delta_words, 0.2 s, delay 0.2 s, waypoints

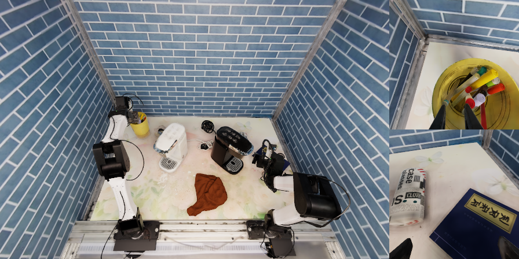R 422 817 479, 16 47 87, 98 3 -19, 93. L -372 713 675, -16 74 65, 98 3 20, 22. Camera 893, 1 77 64, 100 -2 0

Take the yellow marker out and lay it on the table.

R right 0 L right 20 up 10 away 30 tipaway 6 cw 34 tipleft 2 close 1
